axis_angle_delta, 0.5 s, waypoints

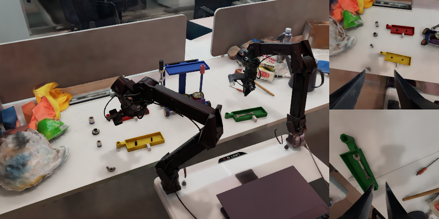R 323 -261 95, 2 3 -100, 90 -43 1, 24. L 209 399 226, 57 9 -82, 17 -99 1, 62. Camera -663 619 930, 73 -32 -60, -40 -92 0

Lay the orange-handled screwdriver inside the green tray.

right position: 6.8 -4.2 1.4; rotation: 0.01 0.01 -1.00 20.0; gripper: 3.3
left position: 0.0 0.0 0.0; rotation: 0.62 0.75 0.24 0.1; gripper: 6.2
